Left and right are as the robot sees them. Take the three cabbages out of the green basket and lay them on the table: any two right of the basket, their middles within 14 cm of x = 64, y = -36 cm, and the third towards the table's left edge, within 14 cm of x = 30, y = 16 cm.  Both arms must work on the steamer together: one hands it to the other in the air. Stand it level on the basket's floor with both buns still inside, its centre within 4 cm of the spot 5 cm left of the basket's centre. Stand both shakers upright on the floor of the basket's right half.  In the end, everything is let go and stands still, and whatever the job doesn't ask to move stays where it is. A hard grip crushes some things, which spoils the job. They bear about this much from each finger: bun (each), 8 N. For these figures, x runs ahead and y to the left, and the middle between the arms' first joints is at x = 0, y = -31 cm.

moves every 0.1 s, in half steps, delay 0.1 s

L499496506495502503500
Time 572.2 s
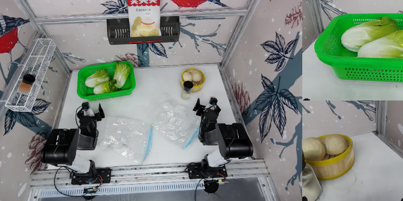C559 R580716382525514596596509474093 L409717375480520596598503520093

L496490512492504505500
L491476530483510514500
L487458546478516521500
L488456555468522528500
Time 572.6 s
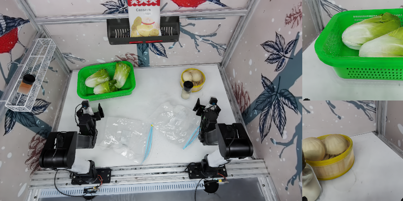C559 R580716382525514596596509474093 L408716377480524595598506519093

L490472551458528531500
L492490548451532531500
L493498545449534532500
L495500544451538531500
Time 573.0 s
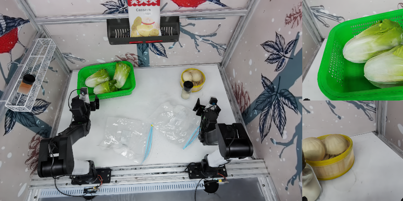C559 R580716382525514596596509474093 L404705388486536592597524505093

L494506546453540530500
L493516545455542529500
L493518545456544528500
L495518544461546528495
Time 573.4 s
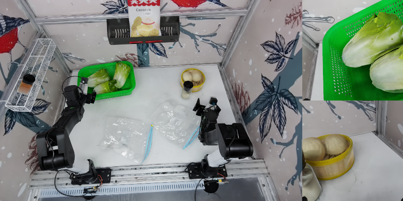C559 R580716382525514596596509474093 L401704398495552585591537483093

L493516545463548528495
L492520543466548529500
L491522541468550528500
L492528539470550527500
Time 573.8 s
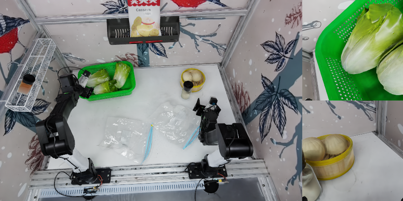C559 R580716382525514596596509474093 L399705407502563578581544462089

L492530536470552524500
L492536536472552523500
L493540533474554522500
L493544530474552519500
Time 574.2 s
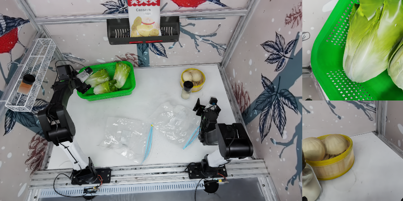C559 R580716382525514596596509474093 L395708417510574567561549438089

L496544524476550515500
L499538513479542511500
L502534503482536509500
L504528500484532505500
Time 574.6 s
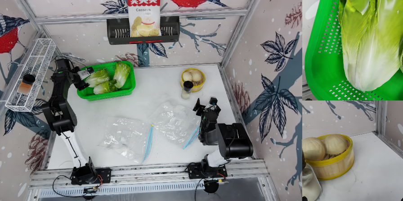C559 R580716382525514596596509474093 L393714422515580558543547423089

L504524502488528503500
L502522503488524500500
L502524499488520500500
L504520495491514496500
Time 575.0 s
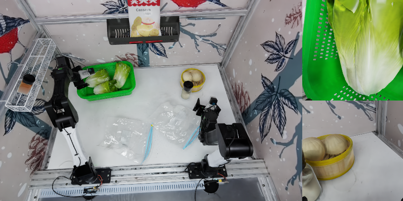C559 R580716382525514596596509474093 L392716425517583553532547417089

L504520495491514496500
L503518498491514496500
L502516503493514497500
L504518495492512495500
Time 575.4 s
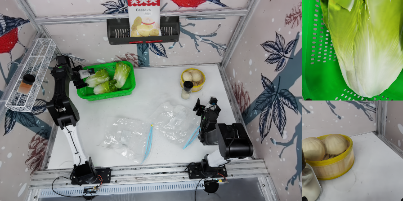C559 R580716382525514596596509474093 L392717426518584551526546415089

L505518490491508494500
L505512490493506493500
L505508492496504493500
L505508492496504493500
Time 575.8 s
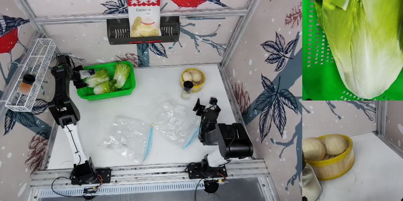C559 R580716382525514596596509474093 L392718426519585549524544414089

L505508492496502493500
L504508495496502493500
L502506496
L502504499
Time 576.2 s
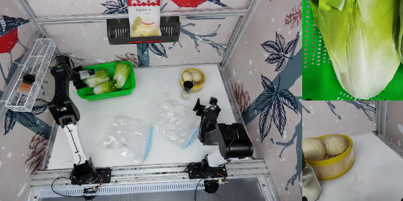C559 R580716382525514596596509474093 L392719425522586547524542413089

hold
hold
hold
hold
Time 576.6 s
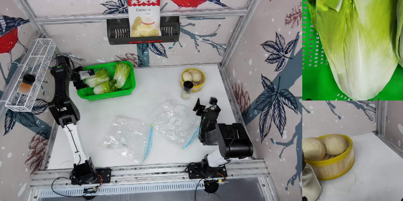C559 R580716382525514596596509474093 L392719425523586547525541412089

L502506506
L505512508
L508530516
L513542525500498500500
L516552532
L517558534
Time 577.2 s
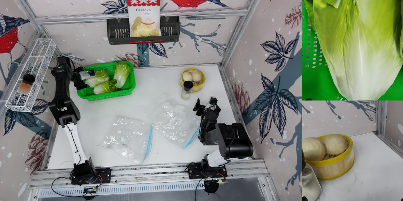C559 R580716382525514596596509474093 L392724426523586546525540412089

L519546538
L516532540
L510520538505498504500
L510518534
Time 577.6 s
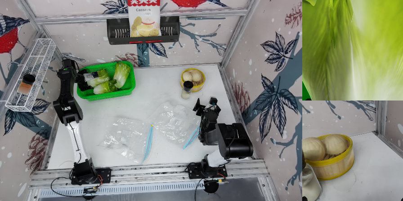C559 R580716382525514596596509474093 L394731431524586546525540412089

L510518522
L509518511
L509514504
L507508503
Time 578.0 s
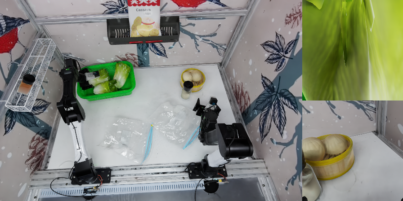C559 R580716382525514596596509474093 L395734434524585547525541412089

L507504503
L507504503
L507504503
L507504503
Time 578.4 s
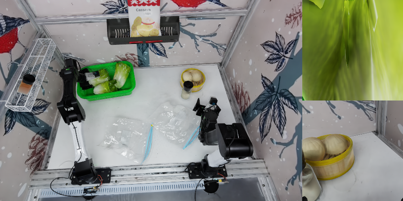C559 R580716382525514596596509474093 L395733434524585547525541412089

L507504503498498501460
L504504502498498501460
L501502502500498500460
L500502500500498500460
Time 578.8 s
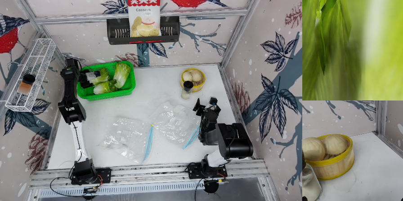C559 R580716382525514596596509474093 L395734434522586546525541412068

L500502500500500500460
L500502500500500500460
L498494501503500501490
L499488503506500501490
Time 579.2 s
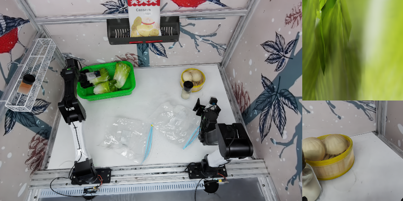C559 R580716382525514596596509474093 L395734434522586546526541412068

L500470507511500502490
L499452513515500502490
L499426517521500503490
L500402522527500504490
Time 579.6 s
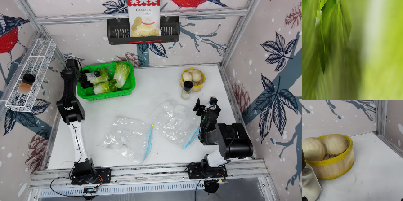C559 R580716382525514596596509474093 L395734434522585548526542413068

L503390519528496499490
L505378516528494492490
L508374502526488481490
L513380491523484473490
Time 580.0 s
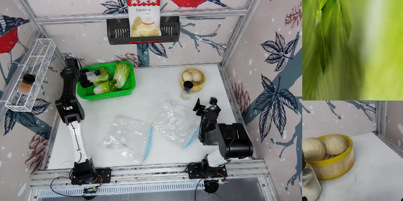C559 R580716382525514596596509474093 L396730435522583551529544415068

L517374478522484472490
L518362476527486476490
L512362485530490481490
L507368493531492485490
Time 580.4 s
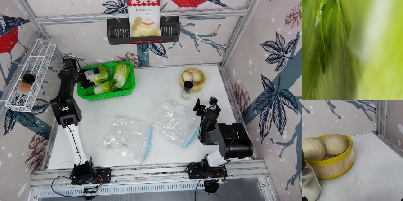C559 R580716382525514596596509474093 L400723429526581553542540419068

L500392504528496492490
L497418507522498493490
L494434506518500495490
L496440505517502496490
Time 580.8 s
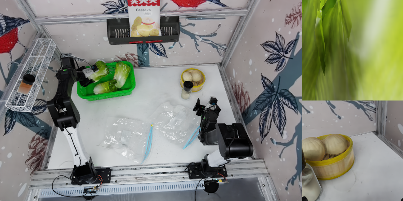C559 R580716382525514596596509474093 L401715428527577559546543423068

L495440503517502496490
L495438503517504496490
L495440503516502499490
L495450503513502499490
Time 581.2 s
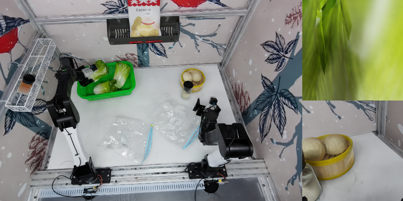C559 R580716382525514596596509474093 L400712428528574561547545424068

L500468504510502501490
L502492503
L501510502
L500514500
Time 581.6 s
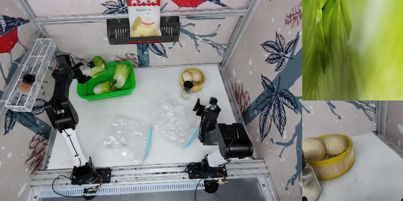C559 R580716382525514596596509474093 L400706429528570565546549426068

L500514500
L500514500
L500512500
L500512500
L500512500
L500512500
L500512500
L500506486
L501500471497498502490
L502486444496498505490
L501448428504496510490
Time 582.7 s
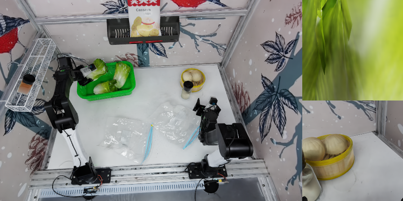C559 R580716382525514596596509474093 L401714425530575559547543423068

L498418430513496513490
L494412431517496515490
L492430429514496515490
L491454423509496513490
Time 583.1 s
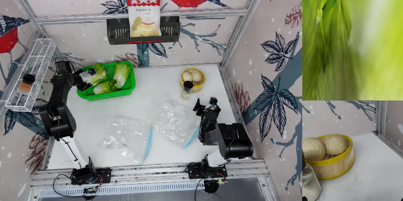C559 R580716382525514596596509474093 L403705412526574562545547424068

L492470417507494515490
L492474417505494516490
L495474418506496517490
L493476422506496517490
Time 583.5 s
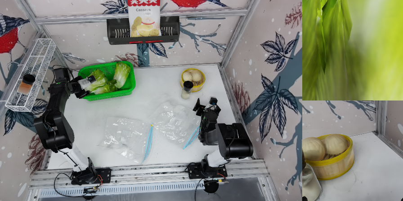C559 R580716382525514596596509474093 L404705397522576561543548424068

L492486420506496517490
L490492418505496518490
L490502418502496518490
L488508422502496518490
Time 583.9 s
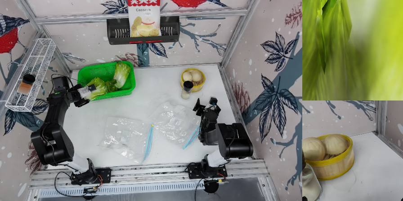C559 R580716382525514596596509474093 L405706383517578560540551424068

L486514423502496518490
L481526426500494519490
L477532431499494520490
L475536438497496518490
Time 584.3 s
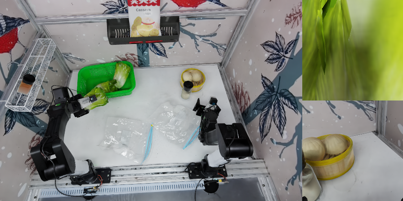C559 R580716382525514596596509474093 L405711369512580559537551423068

L463540445496498517490
L453544449495500515490
L451546453494500513490
L444542457493506507490
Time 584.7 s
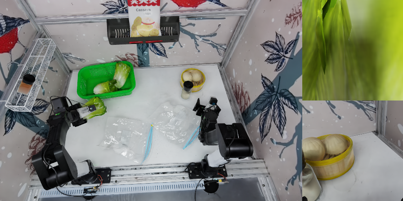C559 R580716382525514596596509474093 L399721360506584554536549420068

L440536462492512503490
L439534468492516498490
L467528478492516495490
L479522485494518494490
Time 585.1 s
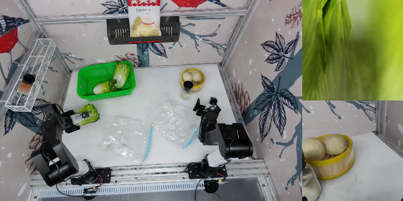C559 R580716382525514596596509474093 L388728353506587549534545417068

L481512493498516494490
L477514493497514492490
L477514491496512490490
L491504494497510492490
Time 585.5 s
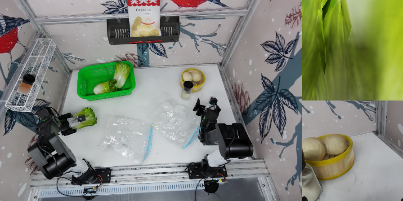C559 R580716382525514596596509474093 L385731352510587548531543415068

L501504497498508494490
L506506498498506494490
L506512498498504494490
L503516498498502494490
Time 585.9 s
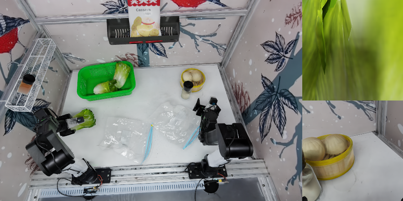C559 R580716382525514596596509474093 L383733352512588547528542414068

L503516498500502493490
L505518497499500491490
L507520493497500492490
L510516494497500492490
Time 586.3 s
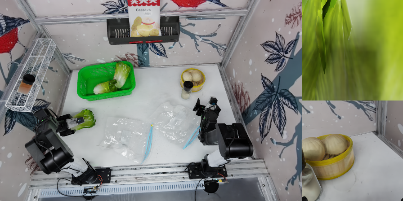C559 R580716382525514596596509474093 L382734352512587548527543414068

L510514494497500492490
L510514494496500493490
L509514492496500493490
L509514492496500493526
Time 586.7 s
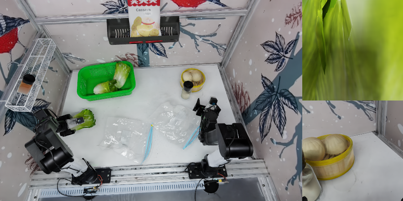C559 R580716382525514596596509474093 L382734352512587548527544414068

L509514492496500493526
L511512491496500493523
L509508492497500495500
L506502494
